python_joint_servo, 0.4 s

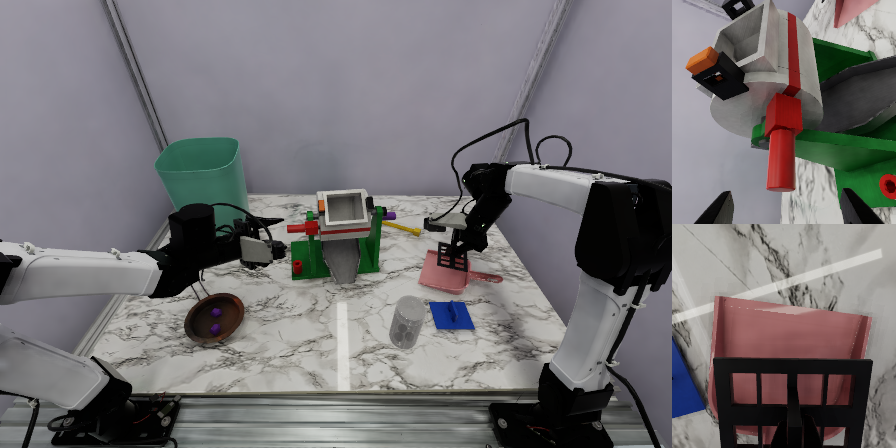R joints 9 108 87 -64 -11 -65, 369 -316 98, 7 20 -98, 96 -30 1, 6. L joints -32 80 34 33 21 71, 319 130 193, 59 -78 -21, -42 -8 -90, 60. Camera -176 7 636, 77 -1 -64, 0 -100 1
right.servo_j([0.152, 1.885, 1.523, -1.116, -0.192, -1.128])
right.gripper.move(0.006)
left.servo_j([-0.554, 1.392, 0.591, 0.572, 0.370, 1.240])
left.gripper.move(0.060)

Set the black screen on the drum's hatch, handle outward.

right.servo_j([0.180, 1.851, 1.521, -1.125, -0.172, -1.069])
right.gripper.move(0.000)
